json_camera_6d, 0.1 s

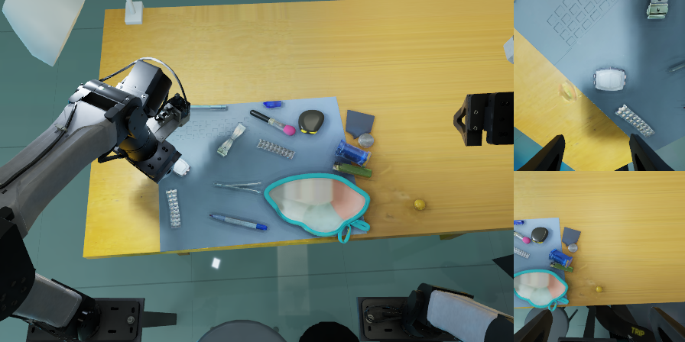R 342 -77 608, -4 -14 99, 100 -2 4, 92. L -196 -18 802, 2 28 96, 81 56 -18, 63. Camera 839, 1 -33 -94
{"right": {"position": [0.342, -0.077, 0.608], "rotation": [-0.019, -0.990, -0.137, 0.999, -0.024, 0.036], "gripper": 0.092}, "left": {"position": [-0.196, -0.018, 0.802], "rotation": [0.590, -0.779, 0.213, 0.807, 0.561, -0.183], "gripper": 0.063}}

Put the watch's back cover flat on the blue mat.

{"right": {"position": [0.342, -0.077, 0.608], "rotation": [-0.019, -0.990, -0.138, 0.999, -0.024, 0.036], "gripper": 0.092}, "left": {"position": [-0.182, -0.023, 0.812], "rotation": [0.623, -0.742, 0.247, 0.782, 0.590, -0.200], "gripper": 0.063}}
